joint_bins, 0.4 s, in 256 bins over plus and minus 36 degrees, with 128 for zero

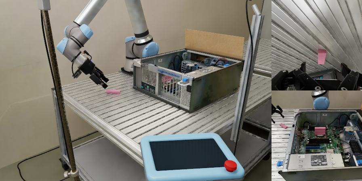R joints -7 -71 116 -95 -68 -156, 191 -360 52, 44 55 -71, -78 63 0, 86. Camera 1218 -1045 525, -70 61 -39, 66 75 0

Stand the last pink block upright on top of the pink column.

131 131 135 116 130 130 143
